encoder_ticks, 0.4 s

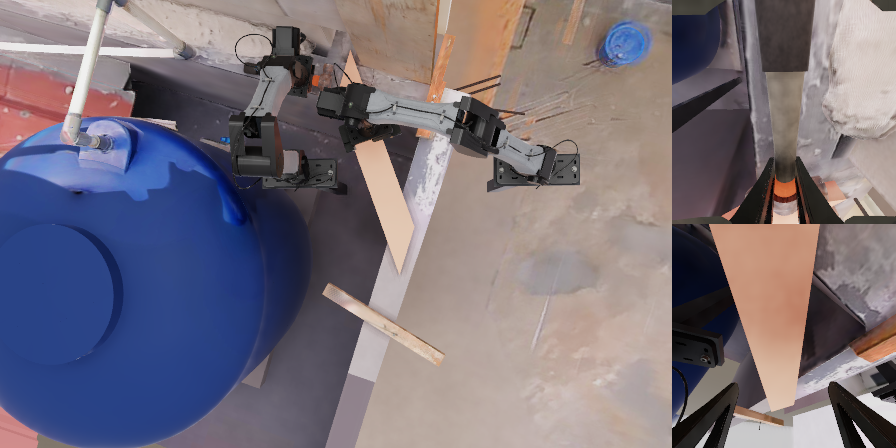R joints 75 130 116 -82 -11 56, 76 103 91, -22 -4 -98, 32 -95 -3, 92. L joints -3 84 42 -38 3 -81, 253 286 27, 16 -6 -98, 96 -21 17, 21. Camera -122 -3 1400, -1 15 -99, 0 -99 -15
2901,3528,3373,1114,1917,2683,92,2010,3005,2520,1618,2085,1122,21

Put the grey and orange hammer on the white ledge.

2901,3567,3387,1146,1899,2668,92,2016,3011,2515,1639,2070,1130,0
